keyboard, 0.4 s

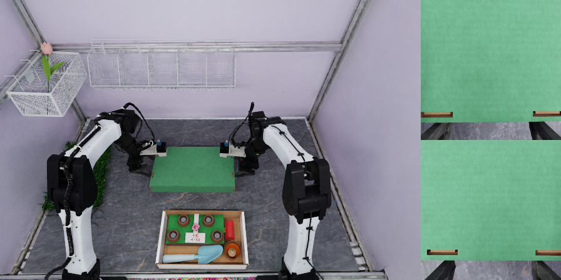R 103 756 511, -44 90 -1, 3 2 100, 77. L -227 765 522, 41 91 -6, -2 -5 -100, 78. Camera 864, 0 76 65, 100 0 0

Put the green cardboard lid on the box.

-
